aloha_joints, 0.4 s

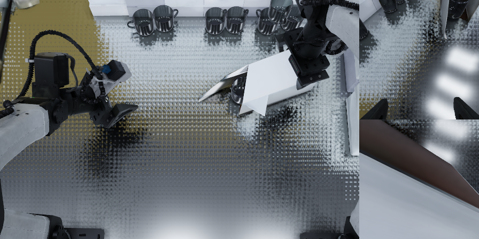R joints 12 124 100 -68 -5 81, 399 -214 63, -4 8 -100, -94 -35 1, 86. L joints -4 90 39 -3 42 43, 329 175 77, 39 -70 -60, -88 -48 -1, 76. Camera -9 16 852, 34 4 -94, 2 -100 -4
[-0.065, 1.575, 0.679, -0.050, 0.740, 0.758, 0.80, 0.201, 2.157, 1.749, -1.184, -0.084, 1.411, 0.92]

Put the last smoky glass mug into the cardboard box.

[0.145, 1.500, 0.636, -0.237, 0.852, 0.953, 0.81, 0.201, 2.157, 1.749, -1.184, -0.084, 1.411, 0.86]
